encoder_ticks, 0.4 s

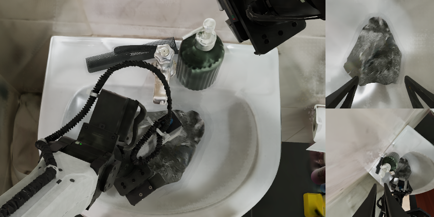R joints 36 110 112 -68 6 103, 379 -62 233, 41 15 -90, -84 -33 -44, 16. L joints -33 106 47 -16 12 33, 259 97 -23, 10 -32 -94, -93 -37 3, 94. Camera 148 77 663, 27 -6 -96, -21 -98 0
2453,3294,3325,1279,2120,3220,16,1670,3254,2582,1871,2188,2423,94

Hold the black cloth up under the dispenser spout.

2453,3294,3325,1279,2120,3220,15,1644,3355,2607,1976,2169,2376,94
